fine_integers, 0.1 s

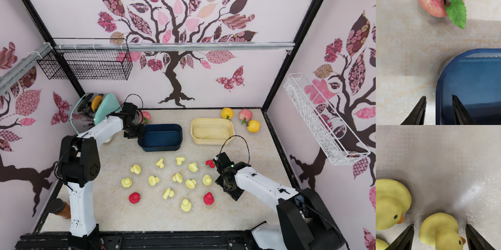R 211 -246 18, 15 -14 -98, -72 -69 -1, 69. L 502 206 51, 35 -10 -93, 2 -99 11, 37. Camera -64 -53 796, 65 -1 -76, -2 -100 0
21100,-24585,1819,28094,-11948,2937,6944,50156,20565,5126,29863,622,5309,3697

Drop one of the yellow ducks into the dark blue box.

21093,-24586,1831,28096,-11963,2955,5843,50153,20567,5125,29863,622,5309,2609
